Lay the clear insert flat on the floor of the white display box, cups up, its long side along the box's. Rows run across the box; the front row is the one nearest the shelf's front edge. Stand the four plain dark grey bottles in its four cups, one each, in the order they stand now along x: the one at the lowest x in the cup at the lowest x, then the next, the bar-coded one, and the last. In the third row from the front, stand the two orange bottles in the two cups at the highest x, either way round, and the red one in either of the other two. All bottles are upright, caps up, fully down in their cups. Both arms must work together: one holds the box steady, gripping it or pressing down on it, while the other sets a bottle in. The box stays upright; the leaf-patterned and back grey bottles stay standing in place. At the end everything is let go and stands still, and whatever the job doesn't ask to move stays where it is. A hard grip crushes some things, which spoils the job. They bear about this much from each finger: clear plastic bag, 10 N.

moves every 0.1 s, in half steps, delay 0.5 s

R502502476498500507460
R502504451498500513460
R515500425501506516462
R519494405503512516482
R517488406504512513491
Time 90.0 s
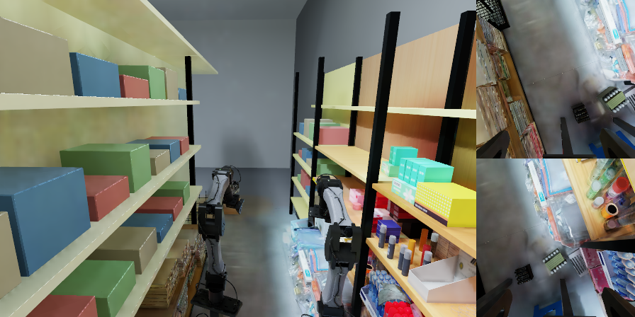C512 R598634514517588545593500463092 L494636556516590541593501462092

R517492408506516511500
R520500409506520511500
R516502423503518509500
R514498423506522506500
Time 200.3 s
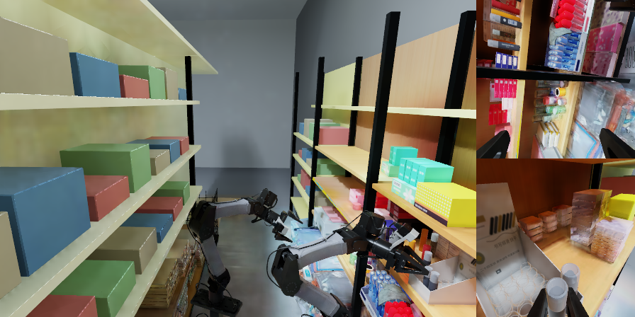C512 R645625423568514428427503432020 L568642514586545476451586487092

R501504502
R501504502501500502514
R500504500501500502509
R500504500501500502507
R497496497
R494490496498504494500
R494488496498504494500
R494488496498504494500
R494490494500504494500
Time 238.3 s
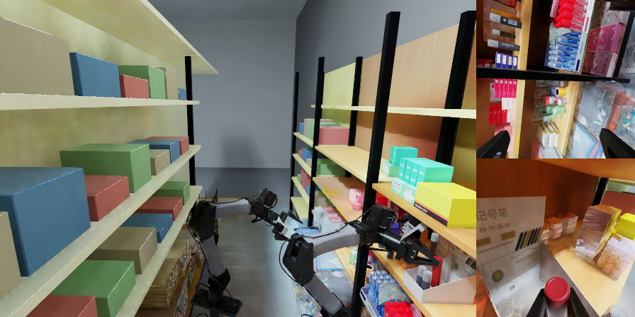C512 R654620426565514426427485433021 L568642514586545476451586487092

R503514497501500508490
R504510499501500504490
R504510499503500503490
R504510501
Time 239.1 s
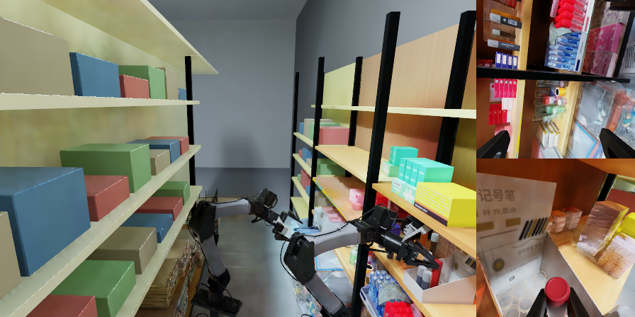C512 R654623426566518427430480432021 L568642514586545476451586487092

R499510498504502499490
R494510494504504494490
R490512491504506494490
R488514489506508492490
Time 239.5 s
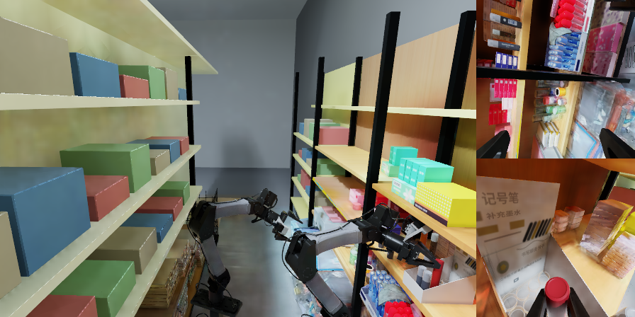C512 R656623427566520427430482431021 L568642514586545476451586487092

R485516488505510490490
R485516486505512490490
R483518482503514490490
R485518480504516492490
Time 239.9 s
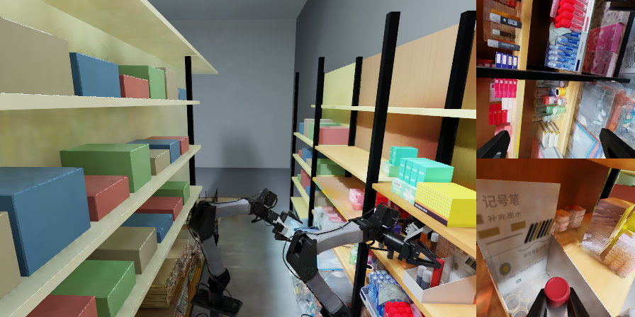C512 R656623427566520428429485431021 L568642514586545476451586487092

R483520476503518495490
R485520475503518497490
R485520474502520499490
R484522472500522500490
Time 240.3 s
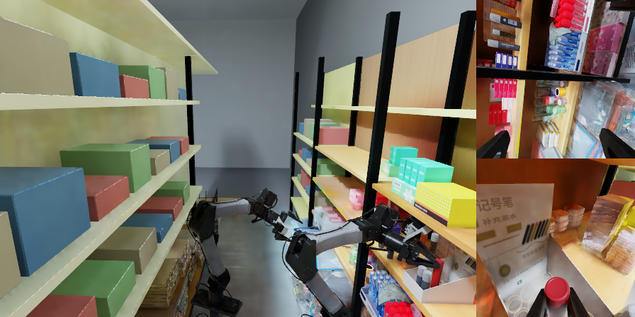C512 R656623427566519427427491432021 L568642514586545476451586487092

R485522475499518503490
R487520479497514505490
R488520483496512508490
R488520483495512510490
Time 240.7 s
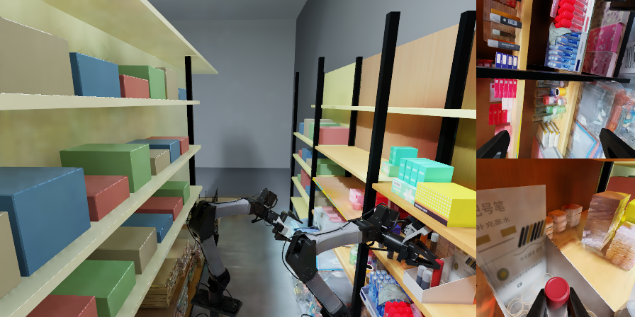C512 R656623426565519426425498434021 L568642514586545476451586487092

R488520483495512510490
R489520485493510511490
R489520487493508511490
R490520491494506513490
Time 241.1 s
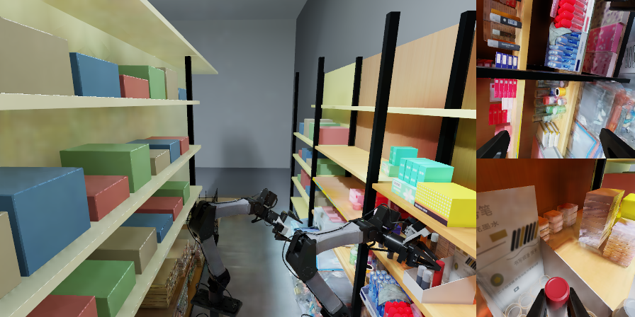C512 R655623425563519424423501436021 L568642514586545476451586487092

R494520496495504510490
R497520497495502510490
R500516500497500510490
R503516501499498509490
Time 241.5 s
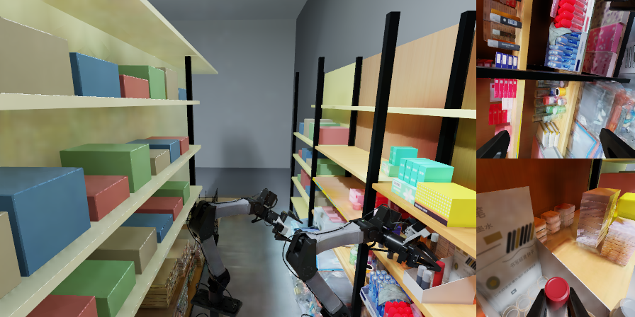C512 R655623424560518422421501439021 L568642514586545476451586487092

R503516501499498509490
R500514500498498507490
R500514500498498507490
R501514502498498507490
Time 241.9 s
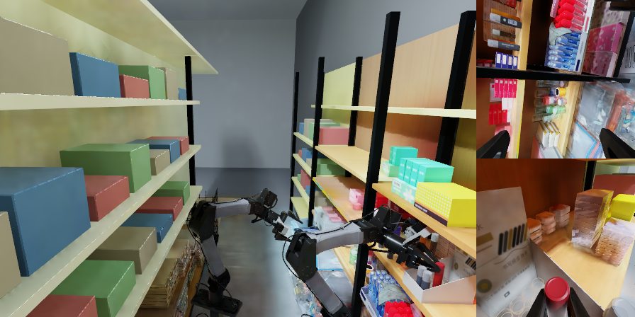C512 R654623423558517421419501441021 L568642514586545476451586487092

R503514501499498509490
R501512502499498509490
R501512502499498509490
R498510501498498507490
R498510501498498507490
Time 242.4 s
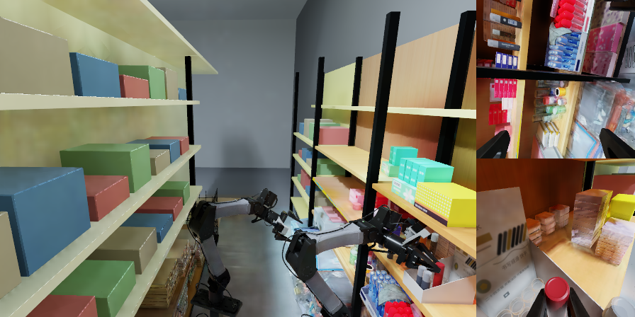C512 R654623423558517421419502441021 L568642514586545476451586487092

R500512500499498509490
R501512502499498509490
R501512502499498509490
R498510501498498507490
R500510500498498507490
R500510500498498507490
R501512502499498509490
R499512503498498507490
R494512502498498507490
R493514504499498509490
R493516504499498509490
R492518507498498511490
R490518508498496511490
R492518507496498512490
R494520506496498514490
R496520506496498512490
R496516506498496511490
R496516506496496512490
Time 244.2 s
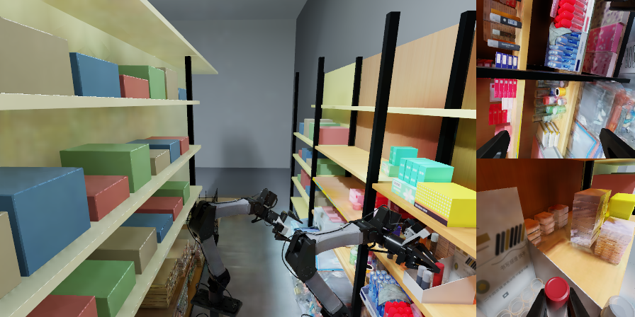C512 R653623423558517420419502442021 L568642514586545476451586487092

R497510505498496507490
R500500506
R500500506
R502502506
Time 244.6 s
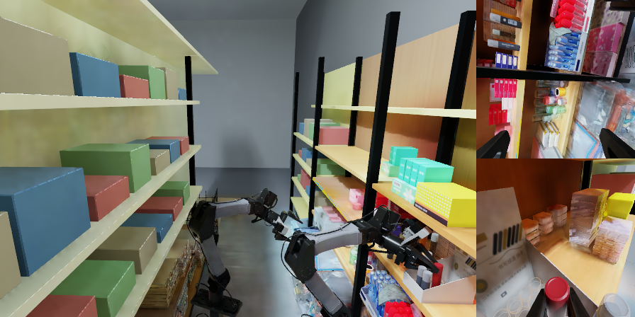C512 R652624423557518420419500442021 L568642514586545476451586487092

R500502506
R502502506
R502502506
R502502506
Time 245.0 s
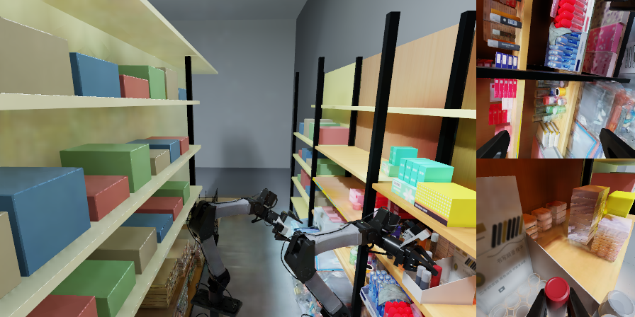C512 R652625423557519420419499442021 L568642514586545476451586487092

R500502506
R500502506
R502502506
R506500506
R510500505
R512498504500496500490
R516496505
R518496504
R523496507
R528494507499496498490
R532494506
R534494507501496496490
R536494507503496495490
R538494506503496495490
R540494506503494495490
R536494507503494495490
R532496506504494494490
R526496508504494494490
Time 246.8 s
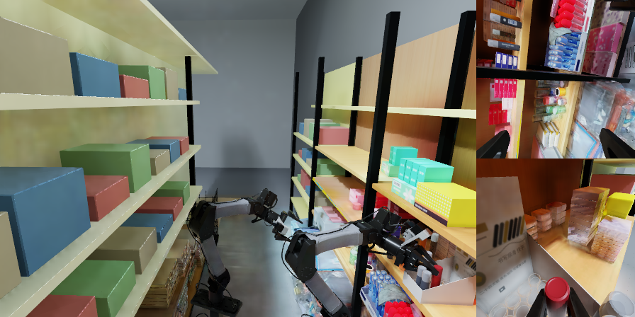C512 R652625423556518419418498443021 L568642514586545476451586487092

R524496509504494494490
R524496509504494494490
R524496509504494494490
R523496507504494494490
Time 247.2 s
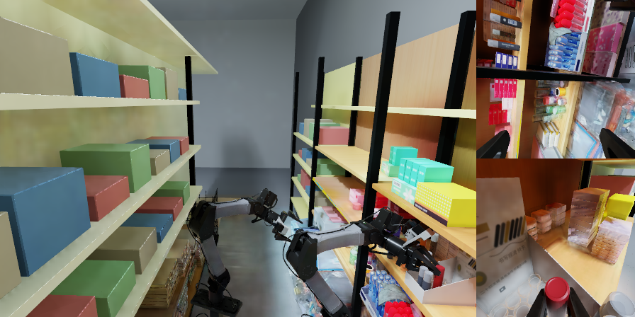C512 R653625422555517419418497443021 L568642514586545476451586487092

R524496509504494494490
R524496509504494494490
R523496507504494494490
R524496509504494494490
R524496509504494494490
R523496507504494494490
R524496509504494494490
R524496509504494494490
R524496509504494494490
R524496509504494494490
R524492509504494494490
R524490509504494494490
R523488507504494494490
R524486509504494494490
R526486508504494494490
R526484508504494494490
R528486507504494492490
R528484507504494492490
R530484507506494492490
R530484507506494492490
R530484507506492492490
R528484507506492492490
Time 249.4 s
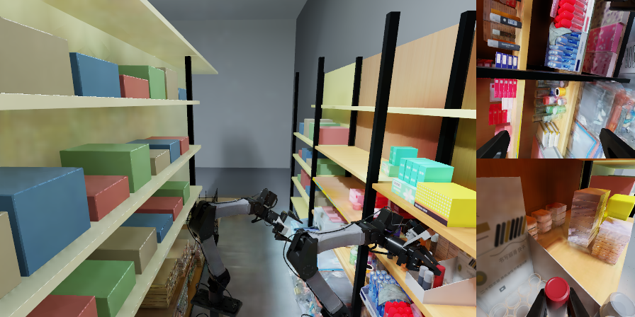C512 R654625422555518419418496443021 L568642514586545476451586487092

R524486509506492492490
R522488509505492490490
R520488508506492492490
R518490509506492492490
R518490509505492490490
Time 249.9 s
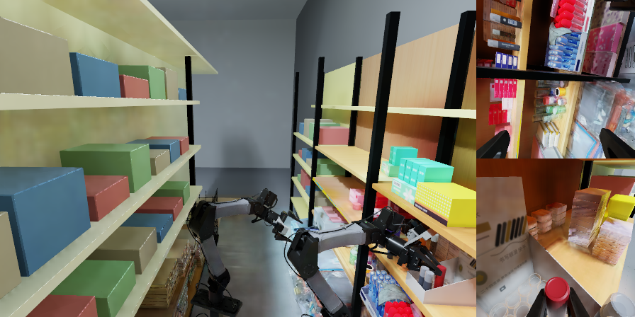C512 R654625422555518418418496444021 L568642514586545476451586487092

R518490509506492492490
R518490509506492492490
R518490509506492492490
R518490509506492492490
R518490509506492492490
R518490509506494492490
R518490509506494492490
R518490509506492492490
R518490509506492492490
R518490509505494490490
R518490509506494492490
R517492507504494492490
R517492507504492492490
R520492508504494492490
R522492509506494492490
R524492509506494492490
R524490509504496492490
R523490507504496492490
R522490507503498495490
R519490506503498495490
R515490506503498495490
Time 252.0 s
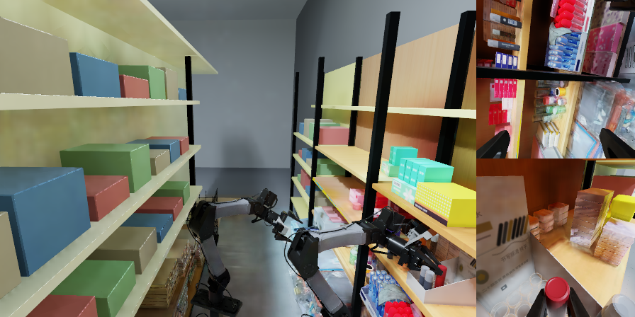C512 R655625423556518419418496442021 L568642514586545476451586487092

R507490502503500495490
R502492499
R497494499
R495494497
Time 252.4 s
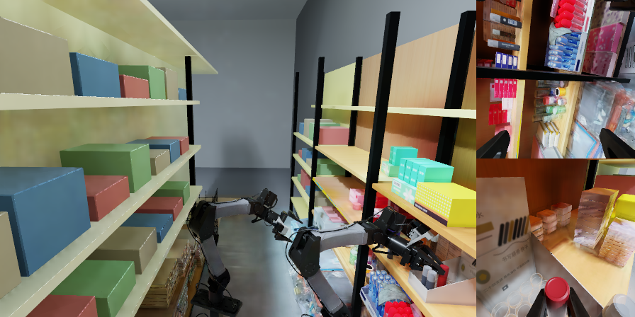C512 R657625423557518420419497442021 L568642514586545476451586487092

R492496494
R490500495503502497490
R492502494
R492500496
R492500496
R492500496
R492500496
R492500496
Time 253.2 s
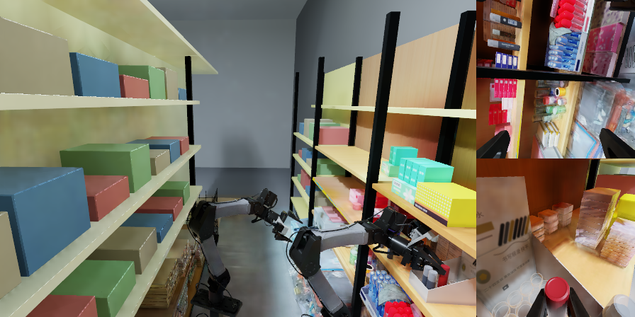C512 R658625423557518420419497441021 L568642514586545476451586487092

R492500496
R494498496
R495498497
R495498497
R495498497
R497498497
R497498499
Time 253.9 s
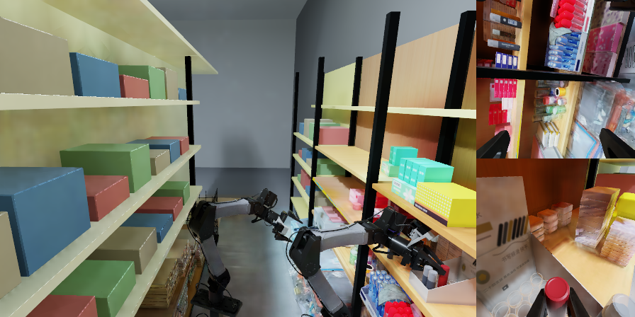C512 R657625423557519420419499442021 L568642514586545476451586487092

R497496499
R497496499
hold
hold
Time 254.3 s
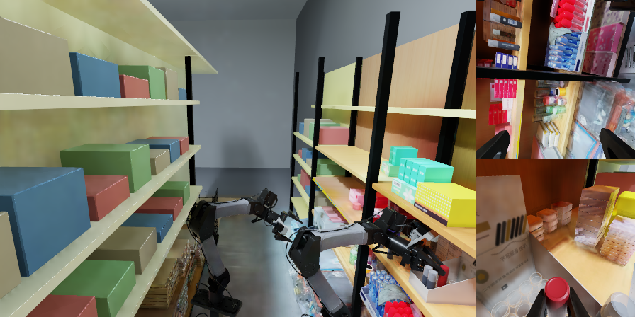C512 R657625423557519420419499442021 L568642514586545476451586487092

R499498498499502498514
R499498498499502498505
hold
hold
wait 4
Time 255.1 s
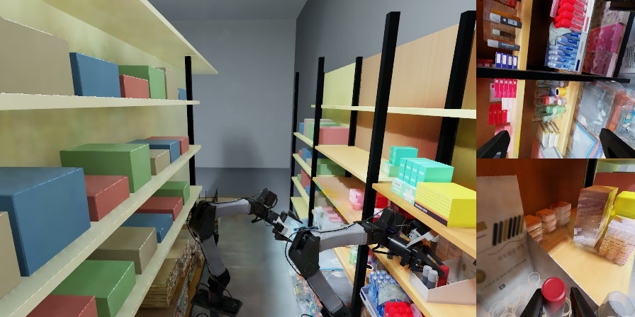C512 R657626423557519420419499442026 L568642514586545476451586487092

hold
R491498503498504501500
R481500506499508503500
R476496510498508501500
R477492512
R480484517500500500500
R484480520
R493472528503490495500
R496466531507484489500
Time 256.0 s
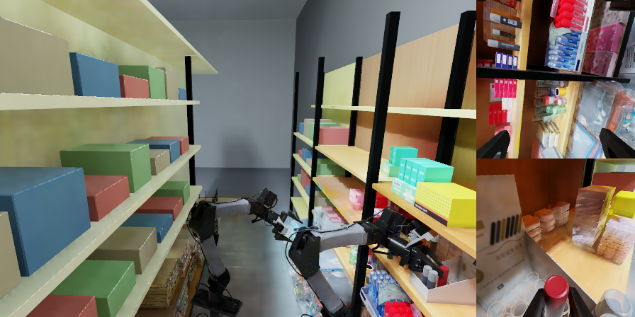C512 R655626423555518418417499444026 L568642514586545476451586487092

R500468532508478485500
R499466530509474482500
R494466527510474480500
R492466526509474476500
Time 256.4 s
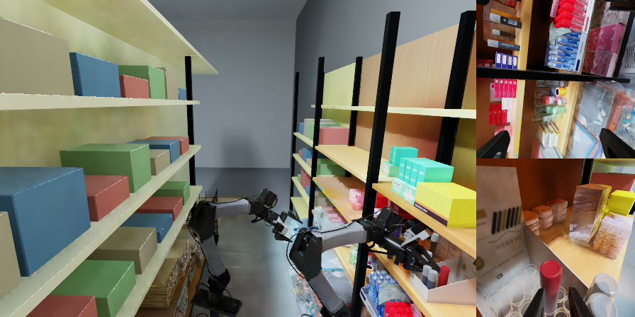C512 R653627426555519419418494443025 L568642514586545476451586487092

R494466527509472476500
R494468527507472477500
R495464529507470477500
R496462531507470477500
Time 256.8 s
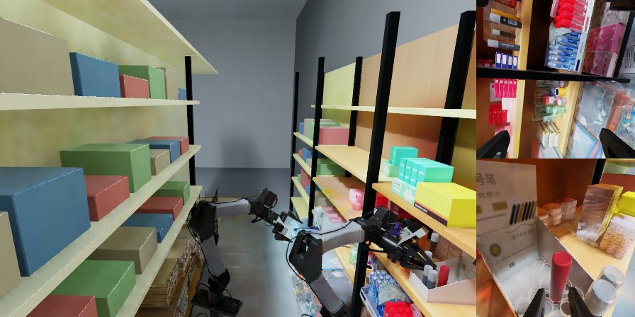C512 R653627430562520424424493435025 L568642514586545476451586487092

R498462532506466479500
R501462534506462481500
R503464535505462484500
R503464535506462485500
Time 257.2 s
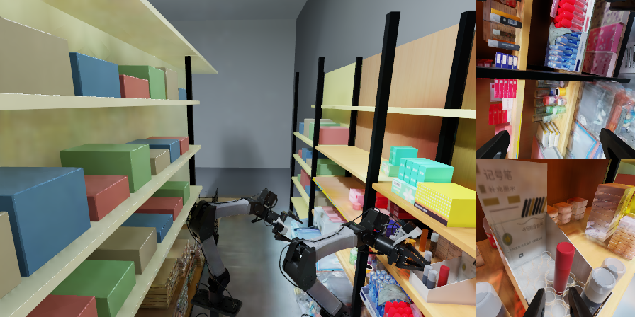C512 R651628432571519432432494427025 L568642514586545476451586487092

R503464535506464485500
R503462535506464485500
R503464541504458488500
R505466547506450492500
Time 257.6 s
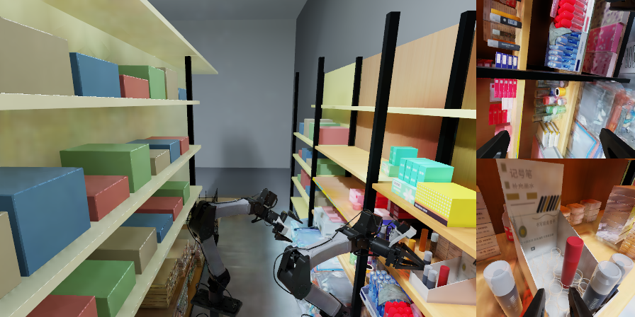C512 R650629436581518444444494417025 L568642514586545476451586487092

R508462554509444490500
R510460560511440490500
R507450565511436484500
R500438568511434477500
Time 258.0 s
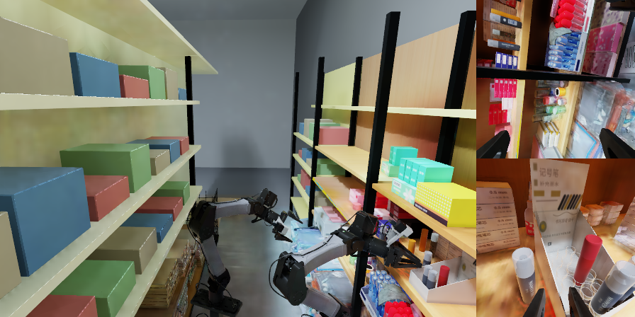C512 R650629440588519457458492410025 L568642514586545476451586487092

R491432573509434471500
R486432577506434468500
R487436568505446471500
R489432561502452470500
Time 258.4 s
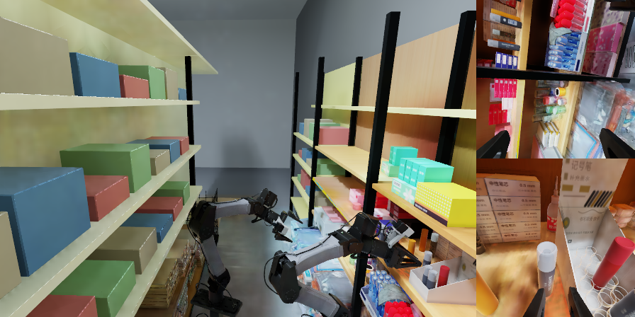C512 R652631444595524478479494402025 L568642514586545476451586487092

R489426556502456468500
R489426550502458468500
R489426542502464468500
R490428539504464469500
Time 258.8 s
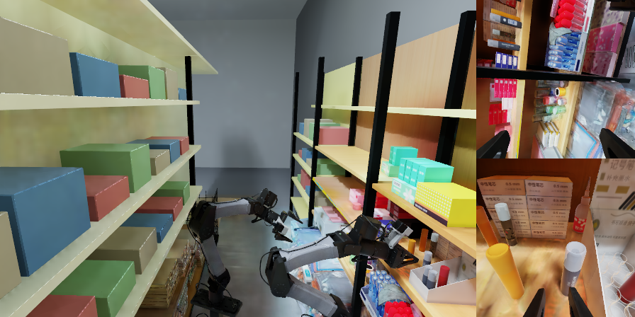C512 R652632450597524502503498400025 L568642514586545476451586487092

R490434539505462471500
R492438532503468472500
R493442530502468474500
R494444527502468476500
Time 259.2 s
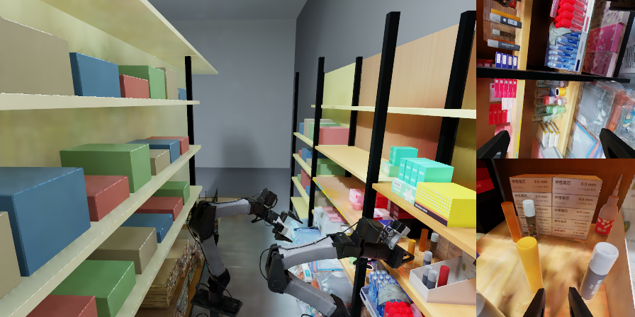C512 R651632454596523518518500402025 L568642514586545476451586487092

R495442523501476477500
R493442523498480475500
R491438524497484473500
R491438518497488473500
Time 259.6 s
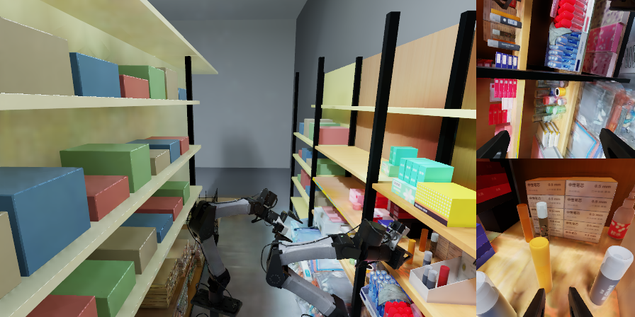C512 R651632456593521529529503404025 L568642514586545476451586487092

R492440515495490474500
R494440515495492474500
R495444510496494476500
R496450506497496478500
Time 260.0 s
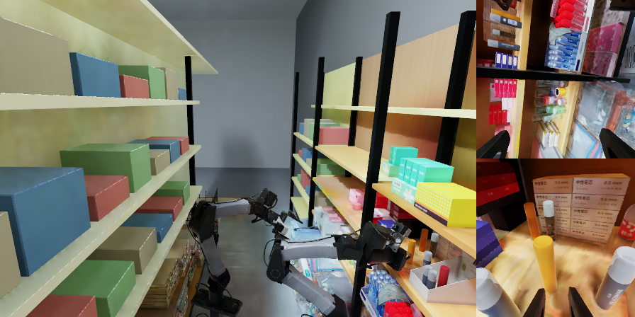C512 R651632457591521535534506406025 L568642514586545476451586487092

R495458504496498482500
R495468504498498488500
R496480501498500494500
R497486499
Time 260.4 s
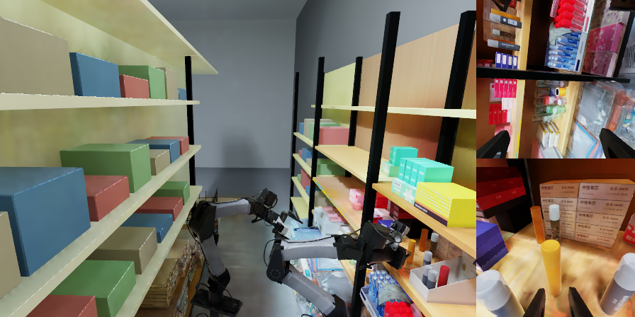C512 R651630458591518537537505407025 L568642514586545476451586487092

R499490498
hold
hold
R501504497
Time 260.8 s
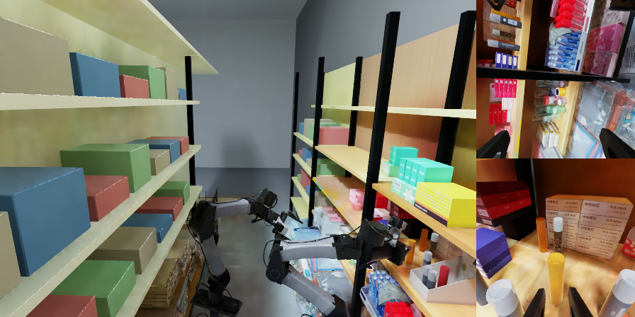C512 R651626459591512539539501408025 L568642514586545476451586487092

R501504497
R501504497
R500506500
R500506500
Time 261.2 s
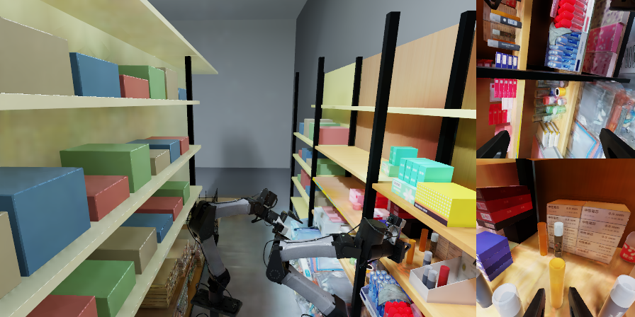C512 R650624459592511539539500408025 L568642514586545476451586487092

R502506499
R501506497
R501506497
R511506502501500502506
R522508507503500501506
R523508505
R527504506
R528502501
R528500503
R525502500502506499500
R525500498504506499500
R523498501503506497500
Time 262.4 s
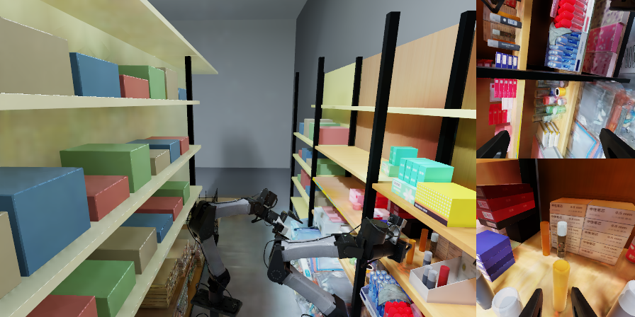C512 R652625460591512541541500409031 L568642514586545476451586487092

R524496502503506497500
R522496501503504497500
R516496497505504496500
R511494494505504496500
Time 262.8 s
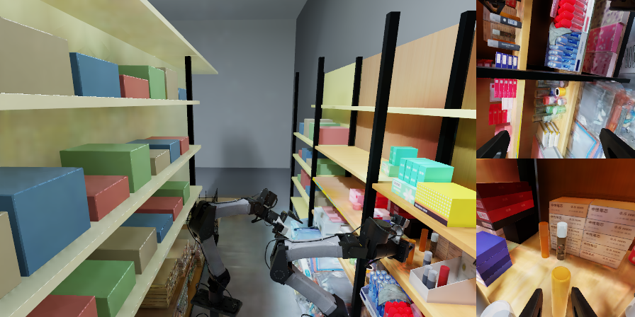C512 R655626462590513541541500409031 L568642514586545476451586487092

R507494496505504496500
R507496496505504496500
R507496496505504496500
R505498496
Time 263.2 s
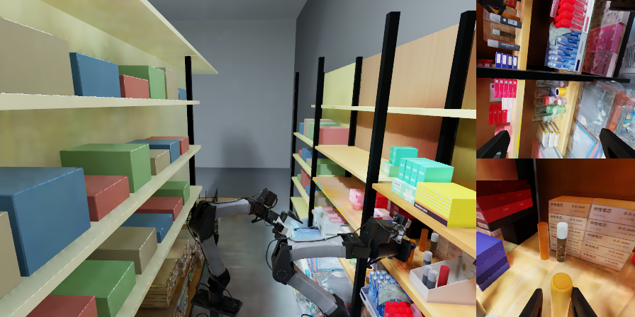C512 R657627462590514540541500409031 L568642514586545476451586487092

R506506498
R504512499
R503514501
R501510502
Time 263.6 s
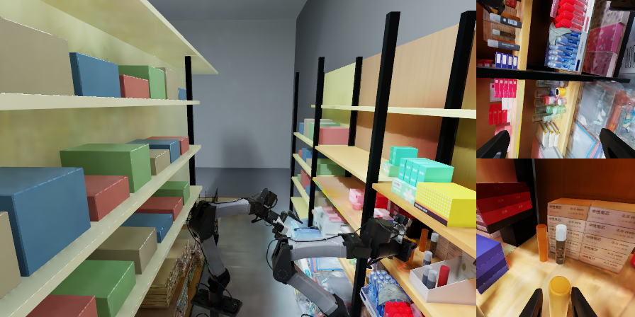C512 R658625462591511540540500408031 L568642514586545476451586487092

R501506502
R499504503
hold
hold
